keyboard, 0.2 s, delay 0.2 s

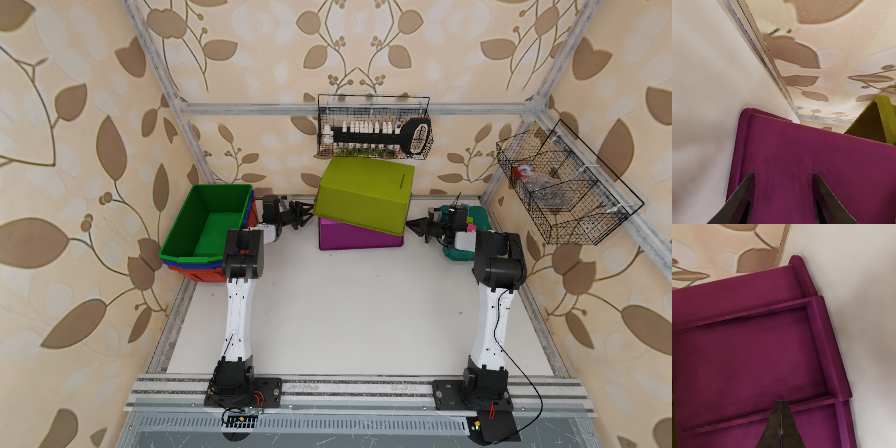R 268 828 700, -78 30 54, 23 95 -20, 0. L -105 834 777, 80 23 55, 18 -97 14, 41. Camera 888, -1 76 65, 100 1 0

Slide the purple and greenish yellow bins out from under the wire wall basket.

-
